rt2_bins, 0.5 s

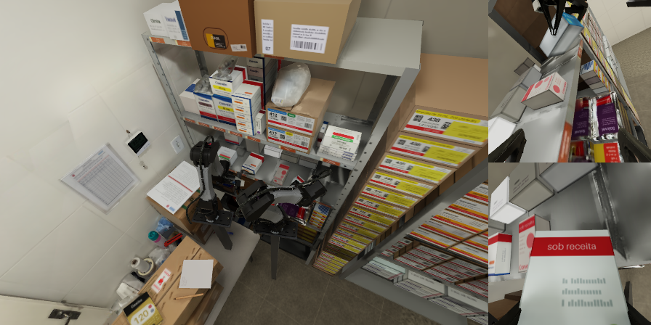R 204 -255 94, 70 15 -70, -35 -78 -52, 73. L 229 1 54, 8 -98 -18, -79 5 -61, 92. Camera -394 -204 1078, 58 21 -78, 21 -97 -11

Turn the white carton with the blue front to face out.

0 149 90 112 67 116 132 64 128 128 128 128 128 128 1
